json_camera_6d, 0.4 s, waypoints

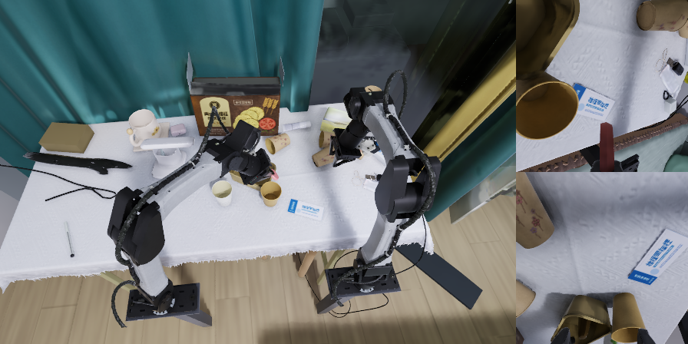R 245 -43 894, -23 53 82, 9 85 -52, 43. L 37 4 860, 60 23 77, 72 -58 -39, 8. Camera 914, -2 -53 -84
{"right": {"position": [0.245, -0.043, 0.894], "rotation": [0.969, 0.048, 0.243, 0.089, 0.847, -0.524], "gripper": 0.043}, "left": {"position": [0.037, 0.004, 0.860], "rotation": [-0.355, -0.786, 0.507, 0.721, -0.575, -0.387], "gripper": 0.008}}

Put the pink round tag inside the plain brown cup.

{"right": {"position": [0.302, -0.044, 0.915], "rotation": [1.000, -0.001, -0.019, -0.009, 0.834, -0.552], "gripper": 0.042}, "left": {"position": [0.022, 0.017, 0.855], "rotation": [-0.495, -0.728, 0.475, 0.737, -0.641, -0.214], "gripper": 0.002}}
